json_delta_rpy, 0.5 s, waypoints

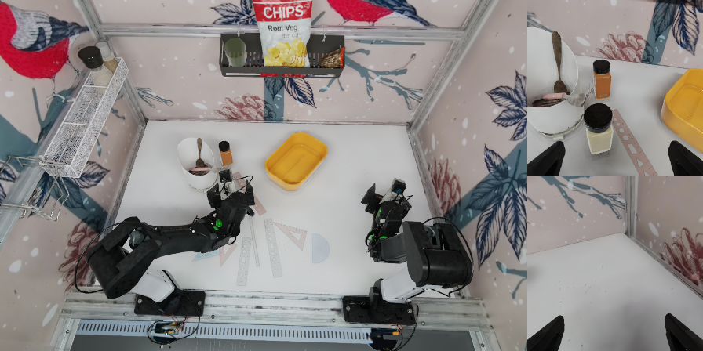R 349 -368 106, 91 -34 -23, -36 -93 -7, 89. L 333 141 148, 95 8 -31, 11 -99 7, 89. Camera -173 17 969, 55 2 -83, 3 -100 -1

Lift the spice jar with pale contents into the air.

{"left": {"position": {"x": -12.5, "y": -1.7, "z": -56.7}, "rotation": {"roll": 6.2, "pitch": -9.4, "yaw": 15.1}}}
